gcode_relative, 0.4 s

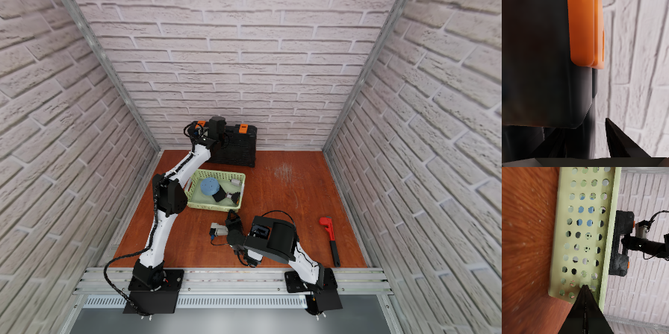R 269 30 60, 94 30 -14, 11 10 99, 0. L 659 112 266, 94 16 -29, 30 -4 95, 49. Camera -48 -61 800, 63 0 -78, 0 -100 1

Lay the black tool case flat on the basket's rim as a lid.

T1 G91 G1 X0.0 Y0.0 Z0.0 A0.0 B0.0 C-0.2 S0.0
T2 G91 G1 X0.7 Y0.0 Z-1.0 A0.0 B0.0 C0.1 S39.6
